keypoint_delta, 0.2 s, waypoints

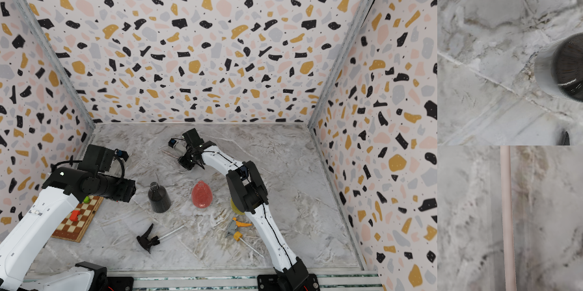R -153 858 632, -51 78 36, 46 -10 88, 30. L -306 680 383, 9 90 43, 97 1 -22, 69. Camera 874, 1 76 65, 100 -1 0

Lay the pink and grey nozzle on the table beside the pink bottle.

R541427481505497504472503453 L497498498507497502498498503
